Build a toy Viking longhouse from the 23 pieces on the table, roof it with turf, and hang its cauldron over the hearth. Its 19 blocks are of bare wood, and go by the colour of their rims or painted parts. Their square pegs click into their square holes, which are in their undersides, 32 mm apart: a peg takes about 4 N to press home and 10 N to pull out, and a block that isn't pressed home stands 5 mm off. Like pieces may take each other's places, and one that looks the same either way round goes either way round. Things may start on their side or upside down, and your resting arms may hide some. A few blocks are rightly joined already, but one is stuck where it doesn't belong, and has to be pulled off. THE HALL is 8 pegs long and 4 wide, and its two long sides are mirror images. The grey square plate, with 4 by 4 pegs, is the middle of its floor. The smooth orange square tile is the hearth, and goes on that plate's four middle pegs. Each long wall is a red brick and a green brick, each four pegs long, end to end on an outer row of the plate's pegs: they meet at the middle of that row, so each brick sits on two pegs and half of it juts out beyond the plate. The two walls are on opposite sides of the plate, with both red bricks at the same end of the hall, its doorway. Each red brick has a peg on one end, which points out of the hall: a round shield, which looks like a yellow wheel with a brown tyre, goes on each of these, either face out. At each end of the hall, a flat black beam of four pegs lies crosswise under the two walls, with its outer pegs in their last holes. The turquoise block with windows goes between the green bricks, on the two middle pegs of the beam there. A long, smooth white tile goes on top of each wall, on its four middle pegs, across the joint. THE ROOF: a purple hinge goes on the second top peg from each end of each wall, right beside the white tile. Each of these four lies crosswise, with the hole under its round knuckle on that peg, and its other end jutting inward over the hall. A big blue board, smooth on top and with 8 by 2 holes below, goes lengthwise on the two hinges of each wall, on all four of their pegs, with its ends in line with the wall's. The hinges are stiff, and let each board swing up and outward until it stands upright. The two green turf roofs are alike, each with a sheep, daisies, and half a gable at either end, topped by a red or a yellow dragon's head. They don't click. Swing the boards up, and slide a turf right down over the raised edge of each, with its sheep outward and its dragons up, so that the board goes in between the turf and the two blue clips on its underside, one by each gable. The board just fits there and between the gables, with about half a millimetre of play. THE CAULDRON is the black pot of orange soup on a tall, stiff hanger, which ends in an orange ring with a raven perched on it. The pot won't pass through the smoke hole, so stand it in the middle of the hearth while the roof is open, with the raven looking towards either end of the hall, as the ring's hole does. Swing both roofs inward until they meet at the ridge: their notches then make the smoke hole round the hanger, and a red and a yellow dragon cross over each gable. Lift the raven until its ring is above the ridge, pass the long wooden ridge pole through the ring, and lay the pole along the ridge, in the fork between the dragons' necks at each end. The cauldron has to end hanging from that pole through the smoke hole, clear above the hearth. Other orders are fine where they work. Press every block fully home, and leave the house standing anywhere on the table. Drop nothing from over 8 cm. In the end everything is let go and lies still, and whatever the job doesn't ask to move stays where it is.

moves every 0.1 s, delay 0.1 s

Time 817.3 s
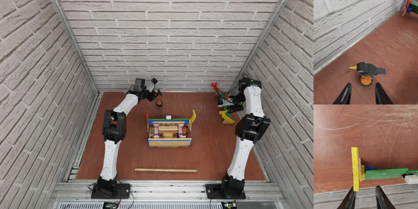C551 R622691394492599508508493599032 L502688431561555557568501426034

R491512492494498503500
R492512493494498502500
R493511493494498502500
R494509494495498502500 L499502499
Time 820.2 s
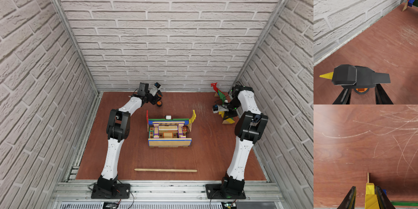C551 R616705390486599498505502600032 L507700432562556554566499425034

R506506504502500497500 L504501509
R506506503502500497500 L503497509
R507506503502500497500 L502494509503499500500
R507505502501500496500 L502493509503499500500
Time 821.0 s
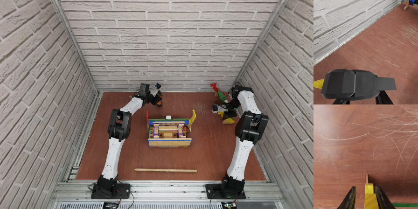C551 R616705391485599500505501600032 L508702433562556554566499425034

R508505503501500496500 L500496505
R508505503501500496500 L500496505
R508505503501500496500 L500496505
R508505503501500496500 L500496505
R508505503501500496500 L500496505
R508505503501500496500 L500498504
R508505503501500496500 L500500502
R508505503501500496500
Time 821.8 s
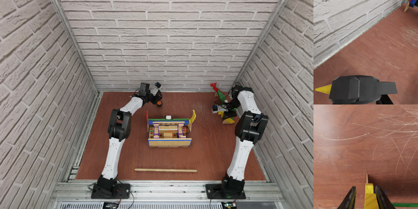C551 R616705391485599500505501600032 L508701434562555556566500425034

R508505503501500496500
R508505503501500496500
R508505503501500496500
R508506503502501496500 L500500500500499501466
R509506503502501495500 L500500500500500500466
R509507504502501494500 L500499500500500500486
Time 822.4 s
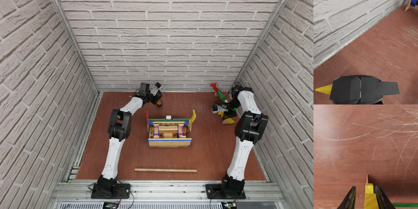C551 R615705391485599500505501600032 L508701435562555556567501426012

R510508504502501494500 L500499500500500500492
R510508504502502494500 L500499500500500500492
R511508503502502493500 L500499500500500500492
R511508503501502494500
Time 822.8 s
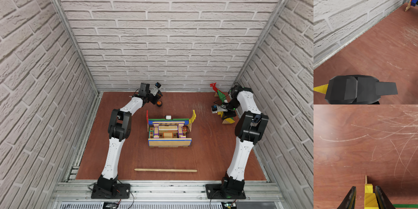C551 R615706391485599501504499600032 L508701435562556556567501426009

R512508502501502494500
R513507502500502494500
R513507502500502494500
R513507502500502494500
R513507502500502494500
R513507502500502494467
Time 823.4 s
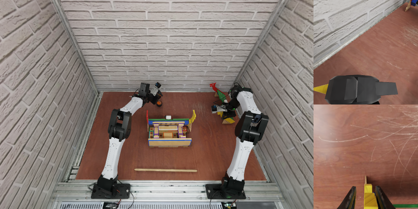C551 R614706391486599502504499600032 L508701434561556556567501426009

R512507502500502494467
R512507503501502494486
R513509502500502494495
R513509501499502494495
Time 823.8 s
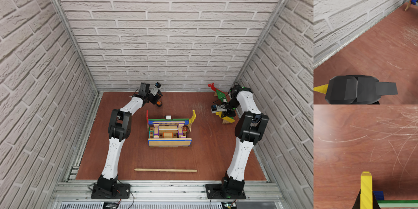C551 R614705391486599503504498600006 L508701434561556556567501426009

R513509501499502494495
R512509501499502494495
R513509501499502494495
R513509501500502494495
R513509501500502494495
R513509501499502494495
R513509501499502494495
R513509501499502494495
R513509501499502494495
R513506502500502494495 L500496500
R514504502500502494495 L500491501
R514496502500502494495 L501479500
R514488502500502494495 L501468499
R513479502500502494495 L502452492497496497492
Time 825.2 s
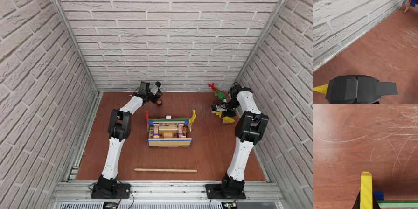C551 R614705391487599502504498600006 L508698435562555556567501426009

R511469502501502495495 L504439485494493494492
R509468502502501496495 L506422472490488489492
R508471500502502496495 L506400462489484484492
R508482499501502497495 L504384454490481480492
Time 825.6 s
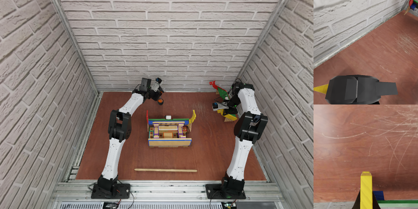C551 R616699392489599502504498600006 L510689432560558555572491431009

R508490499500502497495 L501381450489479478492
R508494501501501497495 L500399444487478479492
R508494503502501496495 L500422440484478481492
R508492504503501496495 L508453432484478488492
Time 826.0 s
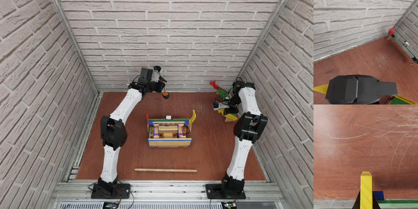C551 R615697391488599499504501600006 L514654418561550561579471446009

R509492505504502496495 L515476425484479494492
R509492505504502496495 L517496417487479501492
R509492505504502496495 L514503416491479505492
R509492505504501496495 L499505415496477508492
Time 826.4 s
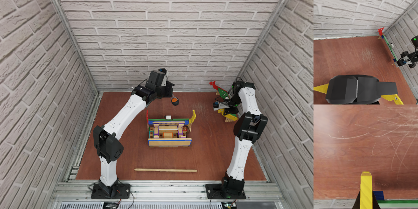C551 R615697391488599499504501600006 L525646392555556562583460462009

R510492505504502496495 L486500418501476509492
R509492505504502496495 L471496421507475508492
R509492505504502496495 L461492424511475507492
R509492505504501496495 L458500445514475509492
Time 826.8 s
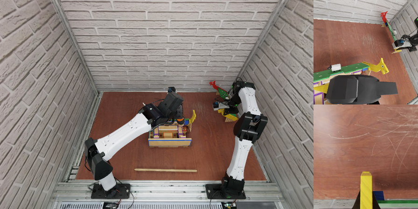C551 R615697391488599499504501600006 L529649361541562567591468473009

R509492505504501496495 L459506467516475511492
R509492505504501496495 L470525504513476515492
R509492505504502496495 L478541529510478520492
R509492505504502496495 L485548541507481520492
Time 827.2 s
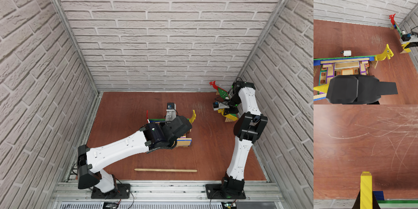C551 R615697391488599499504502600006 L524652349525557578597479484009

R507492505504501497495 L489553541504485520492
R507492505504501497495 L489543530504489514492
R507492506504501497495 L488532520504493510492
R507492506504501497495 L488524511504495506492
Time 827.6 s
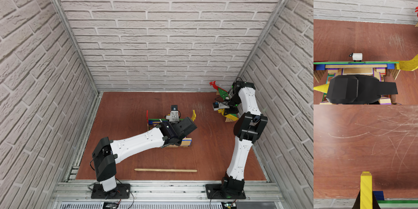C551 R616697390489599499504502600006 L524669359505559581600496496009

R507492506504501497495 L488522508504496504492
R507492505504501497495 L488521507504496504492
R507493505503501497495 L488521506504496504492
R507493505503501497495 L488516506504497504492
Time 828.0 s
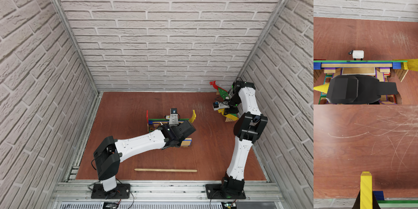C551 R616697391489599499504501600006 L524676360504558581600497497009

R507493505504501497495 L488513506504497504492
R506494504503501497495 L488510505503497504492
R506495504503501497495 L488510505503497504492
R506495504503501498495 L487512505503496505492
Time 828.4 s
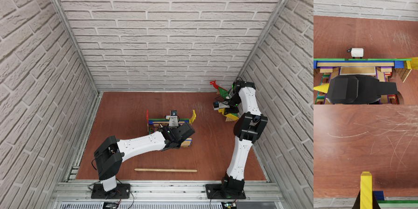C551 R616697391489599500504501600006 L524679360504558582600496497009

R506495504503501498495 L486515505502496506492
R506495504503501498495 L486515504502496506492
R506495504503501498495 L486514504502497505492
R506495504503501498495 L485512504503497505492
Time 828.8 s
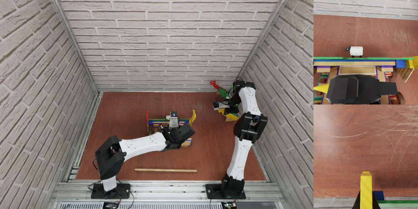C551 R616697391490599500504501600006 L525682360504558582600497497009

R506495504503501498495 L486510504503497505492
R505495504503501498495 L486506504503497505492
R504495503503501498495 L486504504502496504492
R502495503 L486504504502496505492
